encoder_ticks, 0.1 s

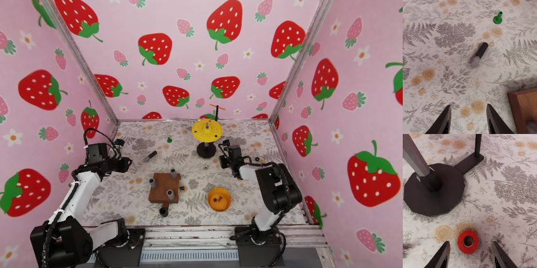R joints 17 96 39 15 0 0, 394 -194 59, 71 20 -67, 27 -96 0, 52. L joints 11 67 48 -35 14 18, 310 324 165, 62 -14 -77, -20 -98 1, 43. Camera -126 -56 898, 64 0 -77, -1 -100 -1
2236,3140,2491,2216,2053,2047,52,2177,2810,2600,1652,2210,2252,43

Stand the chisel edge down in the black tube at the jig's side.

2194,3025,2468,2105,2035,2028,52,2131,2915,2676,1650,2178,2296,44
